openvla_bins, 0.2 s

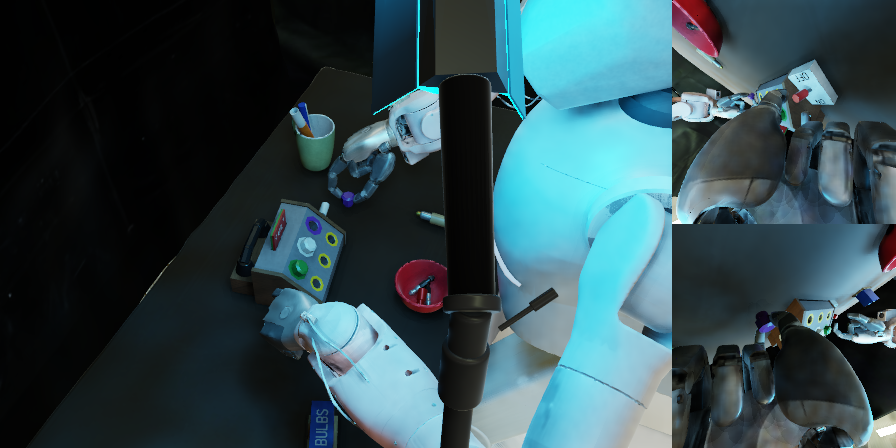R 26 -54 1335, -24 91 33, 88 35 -33, 23, tips -40 -86 196, -37 -115 196, -20 -80 96, 0 -81 91, 19 -87 80. L -53 147 1105, 12 23 97, -97 -17 16, 38, tips -44 77 199, -42 125 199, -19 77 100, 2 78 95, 21 84 84. Camera 984, 0 -68 -73

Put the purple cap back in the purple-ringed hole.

128 128 128 128 128 128 29 128 128 128 128 128 128 128 128 128 128 128 128 128 128 128 128 128 128 128 128 128 108 128 128 128 128 128 128 128 128 128 128 128 128 128 128 128
